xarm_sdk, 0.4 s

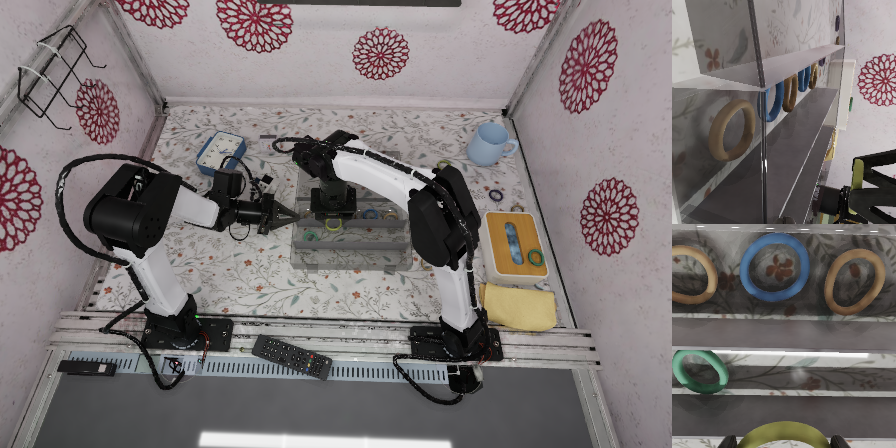R 265 -20 91, 0 0 -100, 4 -100 0, 40. L 291 81 54, 11 -94 -33, 3 -32 95, 0. Camera -178 -43 831, 50 2 -86, 3 -100 0
right.set_servo_cartesian([264.7, -20.5, 91.3, -179.9, 0.2, 2.0])
right.set_gripper_position(364)
left.set_servo_cartesian([290.9, 81.3, 54.0, 109.0, -0.5, 6.4])
left.set_gripper_position(0)

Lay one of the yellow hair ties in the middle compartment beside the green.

right.set_servo_cartesian([262.6, -14.1, 82.3, -180.2, 0.8, 1.7])
right.set_gripper_position(277)
left.set_servo_cartesian([290.4, 84.8, 45.4, 110.8, 0.5, 7.4])
